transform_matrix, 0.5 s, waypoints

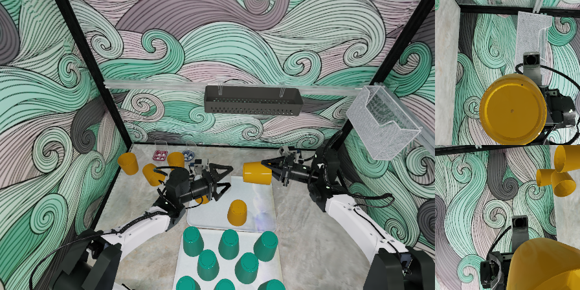R 398 -106 302, 34 93 -9, -9 -7 -99, 8. L 365 15 260, 47 -88 -4, 4 -3 100, 92. Camera -46 39 852, 69 3 -72, 5 -100 1
right matrix: 0.935 -0.090 0.343 0.398 -0.349 -0.066 0.935 -0.106 -0.062 -0.994 -0.093 0.302; gripper: 0.008
left matrix: 0.882 0.043 0.469 0.365 0.470 -0.028 -0.882 0.015 -0.025 0.999 -0.045 0.260; gripper: 0.092

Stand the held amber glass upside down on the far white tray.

right matrix: 0.939 -0.038 0.342 0.397 -0.344 -0.056 0.937 -0.097 -0.017 -0.998 -0.065 0.310; gripper: 0.000
left matrix: 0.887 0.019 0.462 0.361 0.462 -0.013 -0.887 0.015 -0.011 1.000 -0.020 0.267; gripper: 0.093
